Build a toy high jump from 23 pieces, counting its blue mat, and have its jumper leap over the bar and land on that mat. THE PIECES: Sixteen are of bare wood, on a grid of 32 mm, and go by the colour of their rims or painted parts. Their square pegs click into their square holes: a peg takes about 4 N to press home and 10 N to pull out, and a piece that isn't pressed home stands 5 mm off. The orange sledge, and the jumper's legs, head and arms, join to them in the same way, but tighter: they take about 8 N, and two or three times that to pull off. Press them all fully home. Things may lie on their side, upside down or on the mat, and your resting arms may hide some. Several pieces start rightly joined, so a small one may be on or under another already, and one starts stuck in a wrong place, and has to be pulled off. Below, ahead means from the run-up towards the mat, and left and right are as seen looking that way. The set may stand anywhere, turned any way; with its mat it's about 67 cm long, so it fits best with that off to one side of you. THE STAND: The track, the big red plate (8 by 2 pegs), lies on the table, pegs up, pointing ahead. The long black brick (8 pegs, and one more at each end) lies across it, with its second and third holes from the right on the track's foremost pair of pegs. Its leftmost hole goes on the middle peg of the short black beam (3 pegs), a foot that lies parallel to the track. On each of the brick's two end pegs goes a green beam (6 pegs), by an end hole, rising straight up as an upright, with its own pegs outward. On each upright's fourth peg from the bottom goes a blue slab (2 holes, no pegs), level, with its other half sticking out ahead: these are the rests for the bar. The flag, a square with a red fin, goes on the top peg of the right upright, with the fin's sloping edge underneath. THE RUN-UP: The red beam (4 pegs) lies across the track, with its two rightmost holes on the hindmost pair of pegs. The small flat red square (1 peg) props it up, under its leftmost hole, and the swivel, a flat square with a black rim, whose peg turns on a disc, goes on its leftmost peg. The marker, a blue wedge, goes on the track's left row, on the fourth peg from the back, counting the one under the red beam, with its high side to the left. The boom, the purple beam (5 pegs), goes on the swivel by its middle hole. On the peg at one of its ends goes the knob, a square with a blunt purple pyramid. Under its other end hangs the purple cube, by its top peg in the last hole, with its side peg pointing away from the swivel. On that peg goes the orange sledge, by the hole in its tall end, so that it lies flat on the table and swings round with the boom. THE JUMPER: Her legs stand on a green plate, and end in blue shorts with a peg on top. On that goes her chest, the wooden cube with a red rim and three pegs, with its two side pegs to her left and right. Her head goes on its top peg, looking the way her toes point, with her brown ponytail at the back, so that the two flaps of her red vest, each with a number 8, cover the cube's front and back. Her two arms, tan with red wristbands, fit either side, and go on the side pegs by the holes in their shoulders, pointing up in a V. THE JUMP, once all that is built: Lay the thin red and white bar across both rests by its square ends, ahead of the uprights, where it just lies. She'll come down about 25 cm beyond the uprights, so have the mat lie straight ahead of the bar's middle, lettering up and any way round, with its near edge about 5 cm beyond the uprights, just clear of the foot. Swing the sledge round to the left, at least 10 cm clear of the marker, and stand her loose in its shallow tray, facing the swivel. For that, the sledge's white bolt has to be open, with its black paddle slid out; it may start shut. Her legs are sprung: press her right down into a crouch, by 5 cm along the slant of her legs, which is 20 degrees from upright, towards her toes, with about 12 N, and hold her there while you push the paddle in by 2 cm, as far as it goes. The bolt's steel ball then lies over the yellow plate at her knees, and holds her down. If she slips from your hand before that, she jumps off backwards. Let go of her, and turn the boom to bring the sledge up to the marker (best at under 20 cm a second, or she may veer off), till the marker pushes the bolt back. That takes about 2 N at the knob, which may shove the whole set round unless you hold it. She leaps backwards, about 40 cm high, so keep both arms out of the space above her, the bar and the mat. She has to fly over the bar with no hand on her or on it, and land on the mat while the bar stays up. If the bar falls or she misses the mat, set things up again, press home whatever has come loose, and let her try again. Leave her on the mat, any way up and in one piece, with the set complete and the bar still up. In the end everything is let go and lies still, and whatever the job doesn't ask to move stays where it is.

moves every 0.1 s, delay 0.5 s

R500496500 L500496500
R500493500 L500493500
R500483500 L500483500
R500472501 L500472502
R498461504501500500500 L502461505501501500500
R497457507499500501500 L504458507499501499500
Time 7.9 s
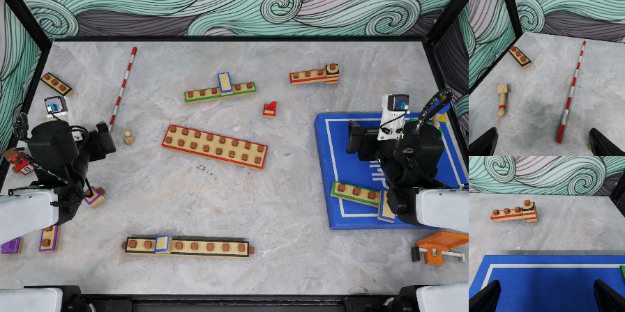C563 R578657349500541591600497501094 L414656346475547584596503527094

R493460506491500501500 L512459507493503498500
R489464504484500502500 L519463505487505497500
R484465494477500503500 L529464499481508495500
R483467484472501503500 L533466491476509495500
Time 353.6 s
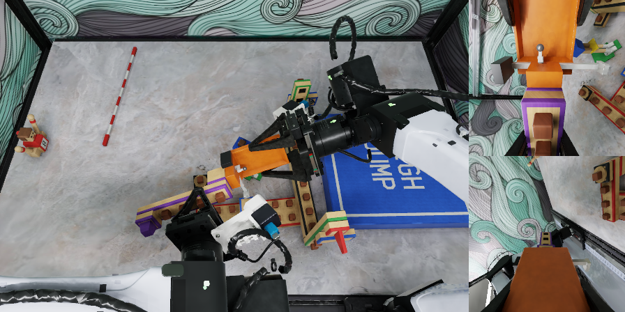C563 R509623308407532481537587468062 L488626295491540591536587466031

hold
hold
R500501500500500500521
R500501500500500500521
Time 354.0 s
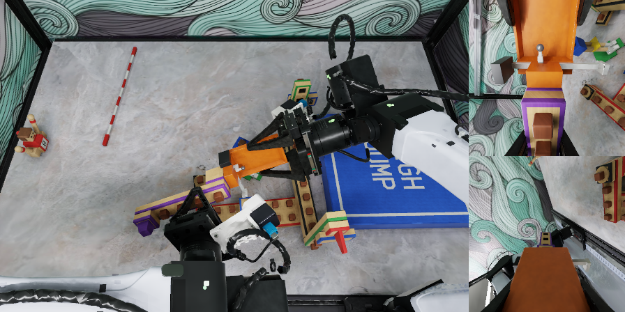C563 R509623308407532481537588469062 L487626295491539592535587467031

R500501499499500500517
R501502498 L503498501
R501503497 L504497502
R501503497 L504497502
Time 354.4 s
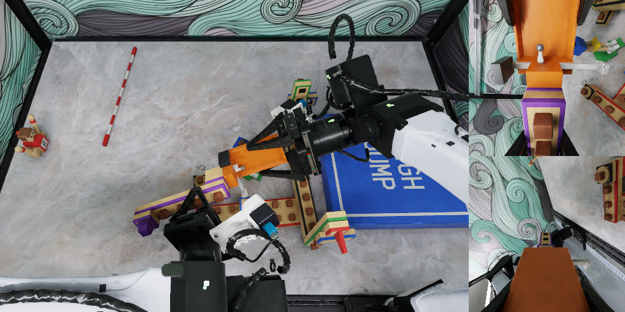C563 R509623308407532481537588469063 L487626295490539592535587467031

R505501498 L504497501
R508500499 L504497501
R517497501 L503497501
R522492503 L502497501
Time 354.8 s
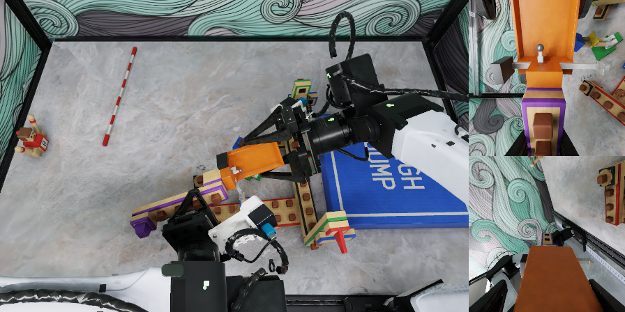C563 R508622309407532481536588470081 L486627294489541591533587465031

R526490504502499498500 L502497501
R528492501504498496500 L501497501
R529497496506498491500 L500497504500498498490
R530502494509499486500 L500496507499496497490
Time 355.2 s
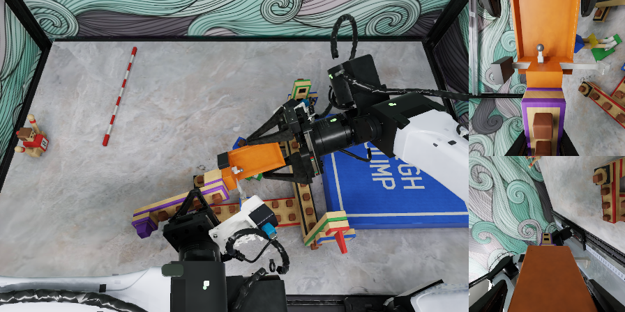C563 R510623309407532482537587467081 L486627294490541591535587465031

R532506493511500481500 L499496512496492493490
R534506494513500477500 L496497518493488490490
R538502494515500476500 L494501521488484488490
R540499495517500475500 L494506521485483486490
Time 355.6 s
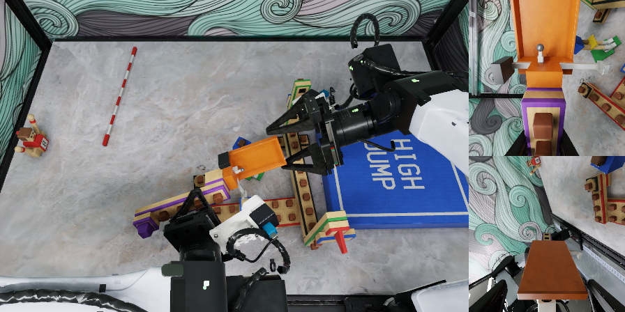C563 R518620313407535485538587469081 L487627294490541591535587465031

R543500494516500474500 L494509520483483485490
R545500494515500473500 L493511517482483485490
R546500495515499473500 L494512516481483485490
R547499495514499473500 L495512515481483484490
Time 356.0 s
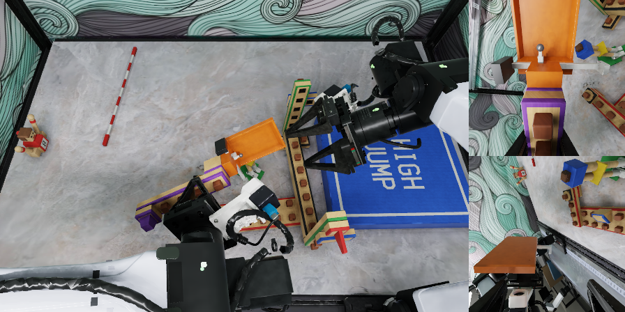C563 R528622313414551491551582476081 L487623299487543589545583467031

R548499494514499473500 L495514515481483483490
R549498494514499473500 L494515515481484483490
R549497495514499472500 L495517517481483483490
R549495496514499472500 L496520519481483482490
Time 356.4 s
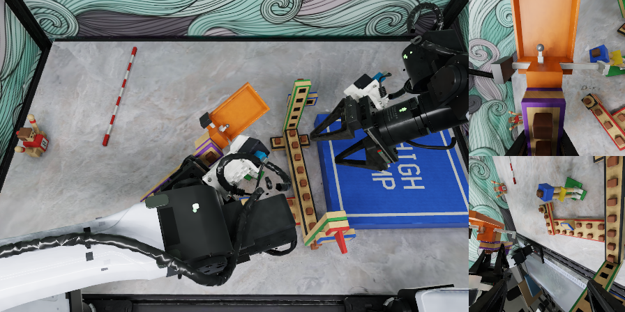C563 R540621313428569502568571486081 L484621308479555581564571469031

R549495497514499472500 L498524521481483482490
R549494497514499472500 L499528522481483482490
R549493497514499472500 L501531521481483482490
R549494496514500471500 L503535520480483481490
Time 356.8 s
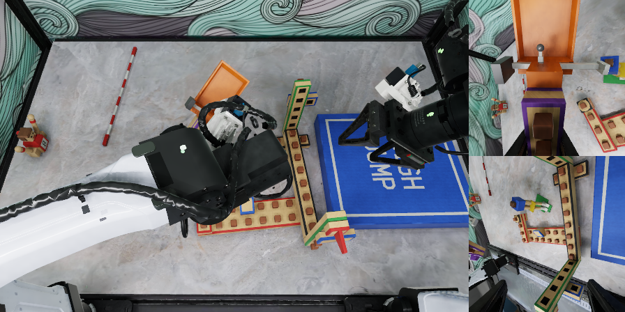C563 R553621312447583514583555493081 L481621316475568569579555474031

R547495498513500472500 L505540514480483481490
R545496499512500473500 L507543510479484481490
R537497501509500478500 L510548502478485481490
R530497502507500482500 L513551497477485480490
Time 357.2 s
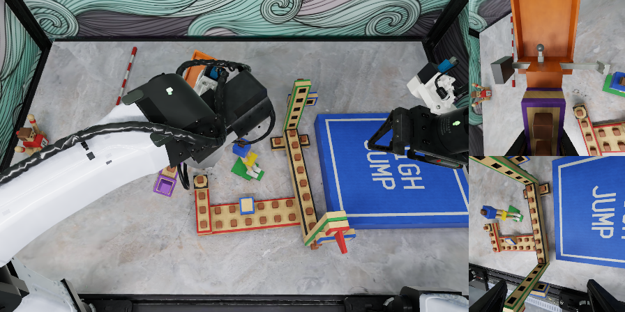C563 R566620312468591526594534497081 L478625325474580553590540484031

R519498502505499488500 L516549490478487480490
R512498502503499492500 L517546485479490482490
R508498502502499494500 L516542481480492484490
R506498502502499496500 L514532484484495488490
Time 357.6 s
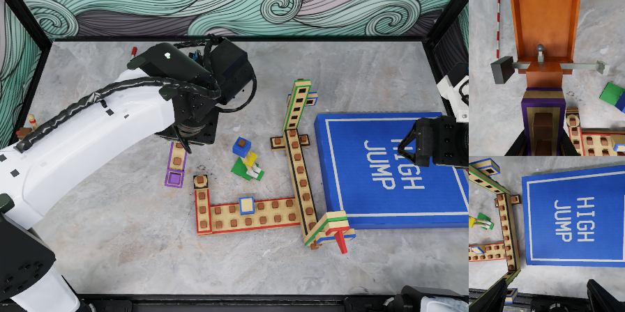C563 R578618310490592538599511499081 L475635332477591535596526496031

R505498501502499496500 L512528486486496489490
R504499501501499497500 L510525487488496491490
R503499500501500497500 L508526486488496492490
R502500500 L507526486488497493490
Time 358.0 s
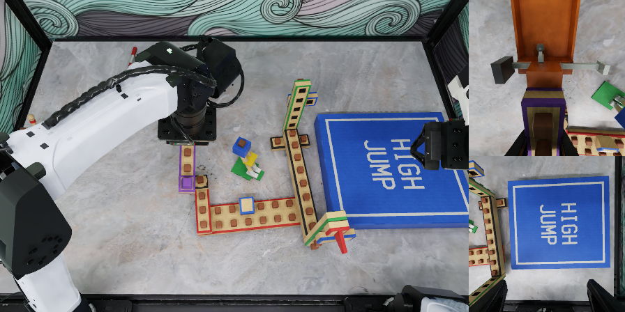C563 R583618310498591541600502499081 L476647332486598517599513505031

L507524487489497493490
L506521488490497493490
L506520489491497494490
L505520489491498495490
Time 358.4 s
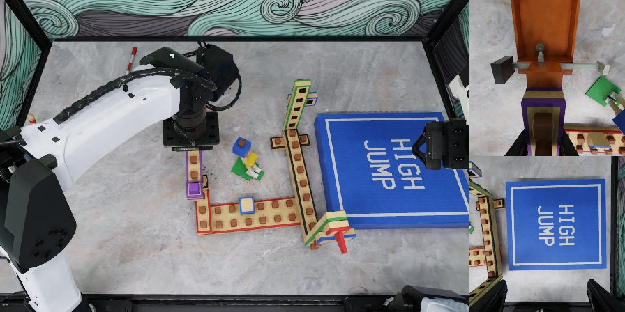C563 R584617311500591542600500500081 L479652330493599510599506508031

L505521489491498495490
L504519489492498496490
L503516489492498496490
L503513490492498496490
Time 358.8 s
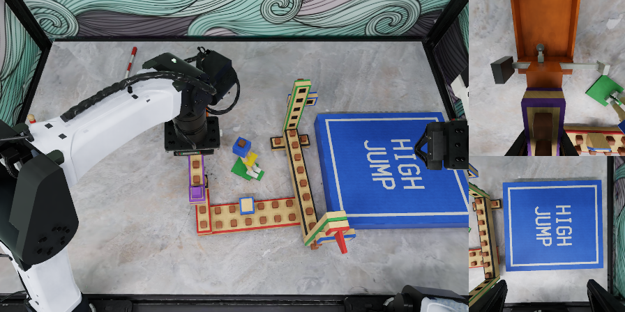C563 R585617311502591542600498499081 L479656329496600506600504509031

L503513490492498496490
L503513490492498496490
L503512490493499496490
L503511490493499497490
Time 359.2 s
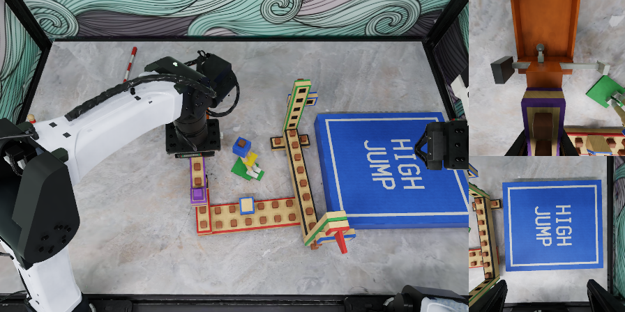C563 R585617311502591542600498499081 L480658329497600505600503509031

L503507492495499498490
L503502496497499498490
L501500498
hold
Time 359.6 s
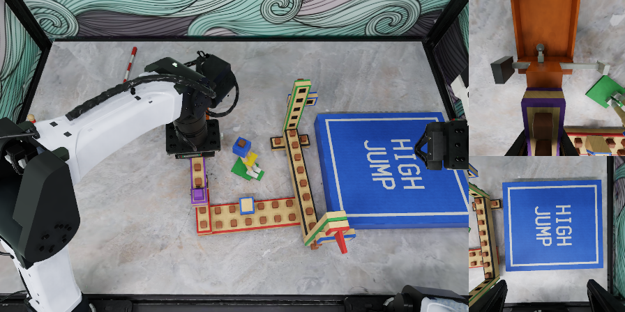C563 R585617311502591542600498499081 L480659329498600503599502510031

hold
hold
hold
L498502500
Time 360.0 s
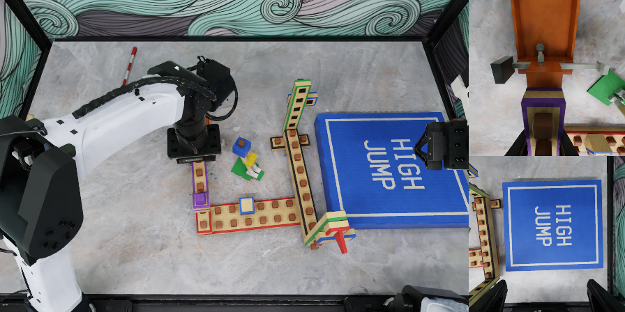C563 R585617311502591542600498499081 L481661327500600498599500511031

L498505500
L498506500
L499506501
L500506503
L501505503
L501505503
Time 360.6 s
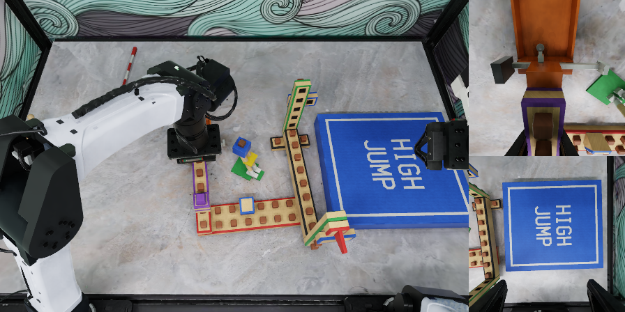C563 R585617311502591542600498499081 L481661326500600498599500511031

L501504503
L500503502
L500503502
L500503502
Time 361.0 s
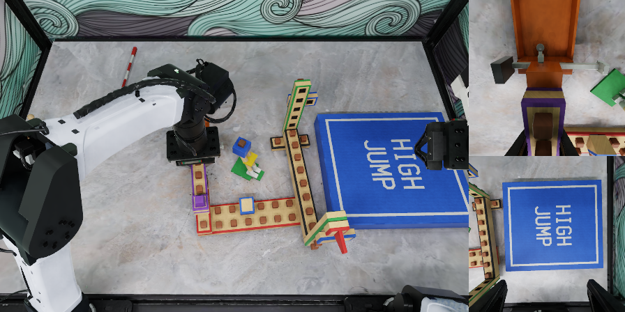C563 R585617311502591542600498499081 L480663326500600497599500511031

L500502502
hold
hold
hold
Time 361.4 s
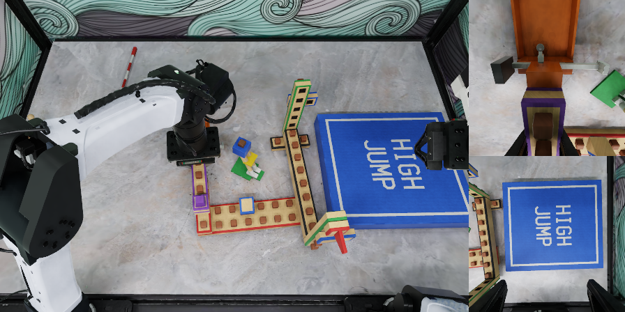C563 R585617311502591542600498499081 L480663326500600497599500512031

hold
hold
L498500501
L499500501
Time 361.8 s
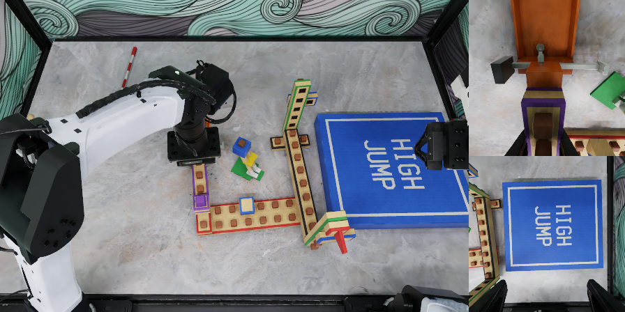C563 R585617311502591542600498499081 L480664326500600498599500511031

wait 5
L499501501
L499503500
L499505500
L499507500500500501490
L499509500
L498510500500500502490
L498511500
L497513500500500503490
L497514499499500503490
L496515499499500504490
L495515498499500504490
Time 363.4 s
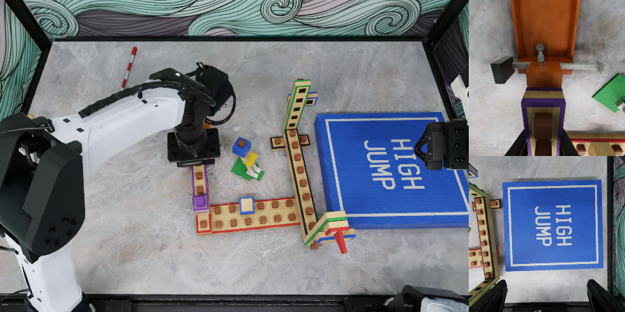C563 R585617311502591542600498499081 L480665327500600498599500511031

L494518498498500505490
L494518497498500505490
L494518497498500505490
L496511498499500503490
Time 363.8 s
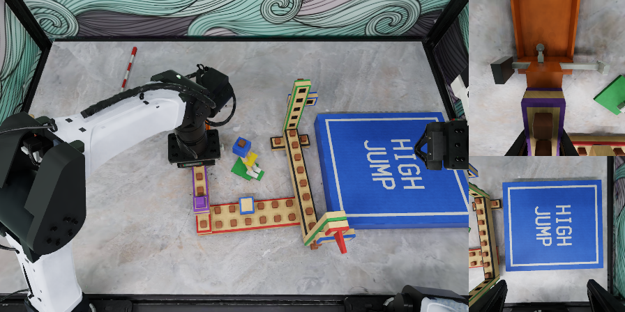C563 R585617311502591542600498499081 L480667327500600498599500511031

L498505499499500502490
L498500499500500501490
L500494499
L500495500
L500495500
L500497500
L500499500
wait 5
L498499500500493500490
L496499500500486500490
L494499499500480500490
L493499499500475499490
L492500498500473499490
L492500497500471499490
L492500497500471498490
L492500496500471498490
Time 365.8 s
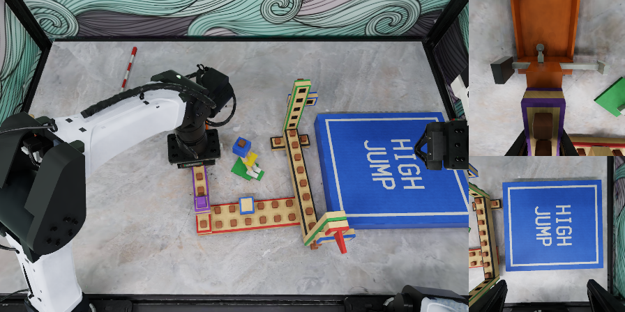C563 R585617311502591542600498499081 L480667327499600498599501516031

L493500496500471498490
L493500495500471498490
L493500495500471498490
L493500495500471498490
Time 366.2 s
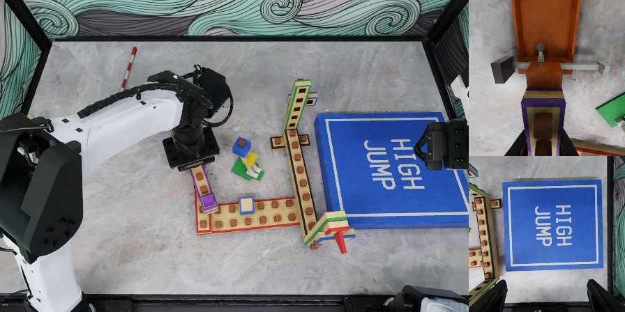C563 R585617311502591542600498499081 L478667326499600498593502537031

L494500494500471499490
L494500494500471498490
L494500493500471498490
L495500493500471498490
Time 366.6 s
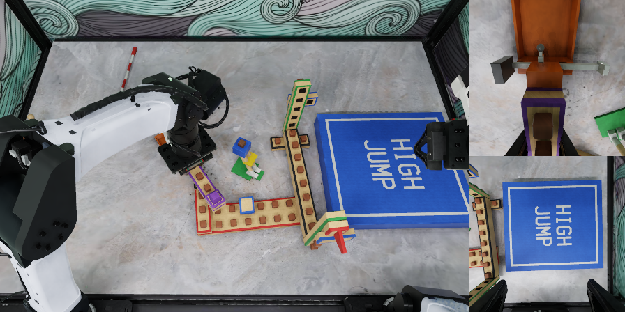C563 R585617311502591542600498499081 L476667325500600498581502558031

L496500495500478499490
L497500496500485499490
L498500498500491499490
L498500498500494499490
